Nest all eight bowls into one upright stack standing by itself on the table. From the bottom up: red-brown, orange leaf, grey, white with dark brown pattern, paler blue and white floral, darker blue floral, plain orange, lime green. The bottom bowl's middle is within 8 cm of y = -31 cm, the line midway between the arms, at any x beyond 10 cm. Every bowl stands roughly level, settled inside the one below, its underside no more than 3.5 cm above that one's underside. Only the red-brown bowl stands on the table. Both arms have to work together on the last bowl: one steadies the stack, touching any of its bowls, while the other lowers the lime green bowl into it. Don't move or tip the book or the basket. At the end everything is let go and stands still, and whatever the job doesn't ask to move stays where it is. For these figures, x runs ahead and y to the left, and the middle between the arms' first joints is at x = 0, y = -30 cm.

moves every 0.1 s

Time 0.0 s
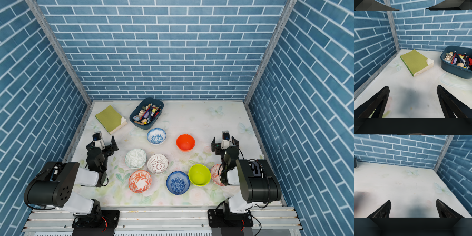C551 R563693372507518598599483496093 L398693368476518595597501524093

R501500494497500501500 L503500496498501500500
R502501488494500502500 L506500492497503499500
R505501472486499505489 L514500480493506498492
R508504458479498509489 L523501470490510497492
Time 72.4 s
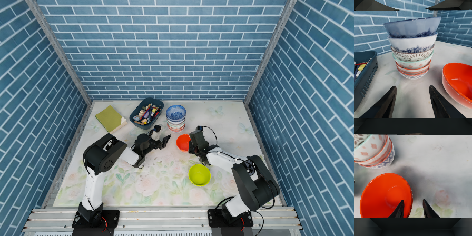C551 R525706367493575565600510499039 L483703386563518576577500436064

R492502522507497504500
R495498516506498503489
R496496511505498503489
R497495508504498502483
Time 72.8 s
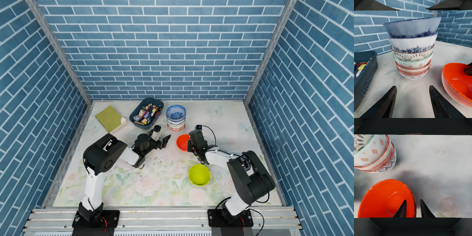C551 R523708371491572569599512500027 L483703386563518576577500436064

R498497506503498502489
R499497506502498501487
R499498505502498501492
R500499504501499501485
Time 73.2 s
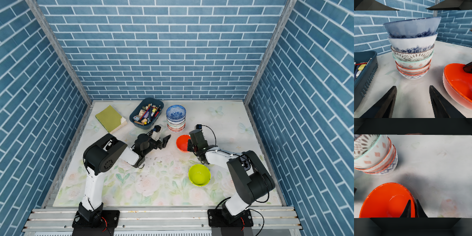C551 R523708372490571570599514501010 L483703386563518576577500436064

R500499502501499500489
R500500501500499500492
R500500501500500500492
R500495500500500500492
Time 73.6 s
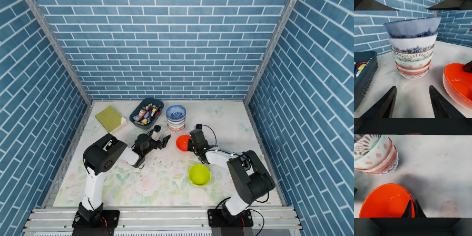C551 R523707373489571570599514502009 L483703386563518576577500436064

R500490500
R500475500
R500460500
R500438501
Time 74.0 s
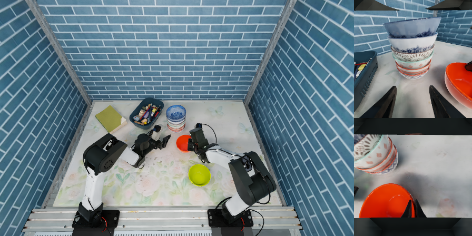C551 R523706372490573568599512502009 L483703386563518576577500436064

R499419503
R500411501
R502414497
R504424492497501499492
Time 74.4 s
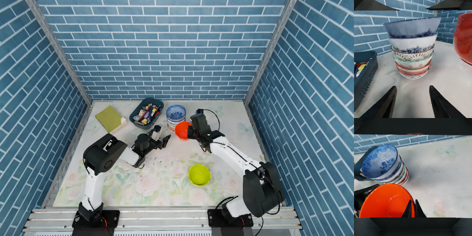C551 R521680376488568572599515503009 L483703386563518576577500436064

R506431490495501498492
R503442493495501498492
R500452498496501498492
R494470507495500498492
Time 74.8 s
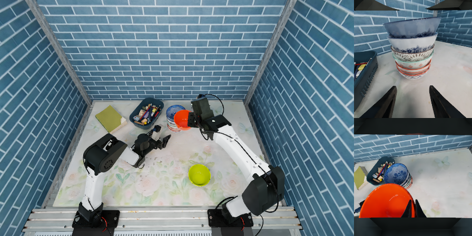C551 R520657378488568572599515503009 L483703386563518576577500436064

R490482513495500498492
R484490520496501499492
R480492525
R479493528
